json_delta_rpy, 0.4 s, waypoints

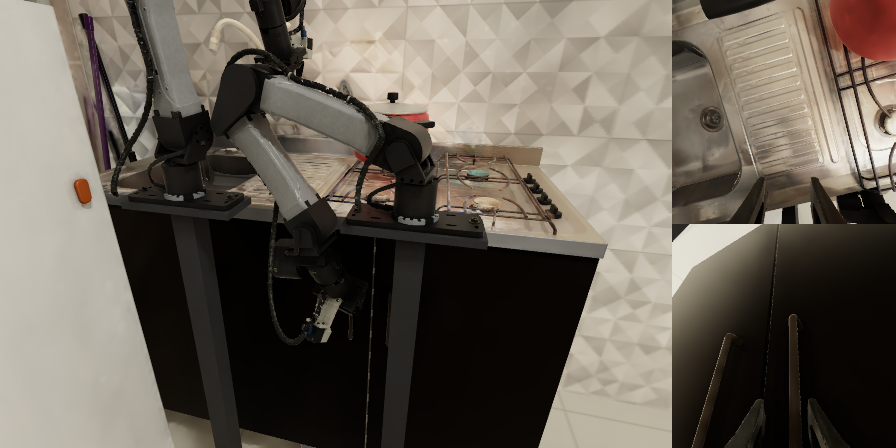R 103 -87 225, 47 -24 -85, 42 91 -2, 32. L 310 117 642, 34 -8 -94, -26 -97 -1, 33. Camera -536 -221 703, 89 24 -40, 26 -97 0

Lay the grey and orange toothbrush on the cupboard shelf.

{"right": {"position": {"x": -26.7, "y": 10.4, "z": 27.8}, "rotation": {"roll": 0.0, "pitch": -0.2, "yaw": -2.6}}, "left": {"position": {"x": 3.9, "y": -0.5, "z": 1.4}, "rotation": {"roll": -0.6, "pitch": -0.5, "yaw": 0.3}}}
